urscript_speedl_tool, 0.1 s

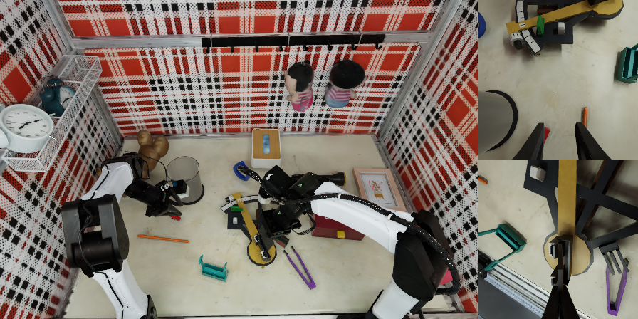R 77 762 353, -33 94 -5, 88 32 34, 4. L -203 774 446, 64 77 0, 0 0 -100, 29. Camera 898, -1 77 64, 100 1 0

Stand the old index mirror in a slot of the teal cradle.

speedl(in_tool([-0.034, -0.124, -0.134, -0.05, -0.22, -0.59]), a=5) # right
rq_move(255) # right
speedl(in_tool([0.000, 0.000, 0.000, 0.00, 0.00, 0.00]), a=5) # left
rq_move(174) # left
